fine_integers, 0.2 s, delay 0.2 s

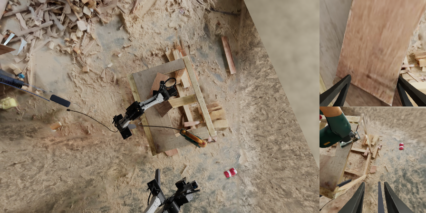R 262 -277 903, 59 11 -80, 5 -99 -10, 40. L 413 397 759, -2 38 -93, 86 -47 -21, 91. Camera 280 156 2164, 6 10 -99, 88 -48 0
26197,-27659,90282,-28772,-271,-9396,4033,41301,39669,75908,-24187,-13823,-2420,9146

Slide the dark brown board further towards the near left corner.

26192,-27656,90287,-28767,-295,-9405,4044,36586,41369,76520,-23923,-13717,-1209,9088
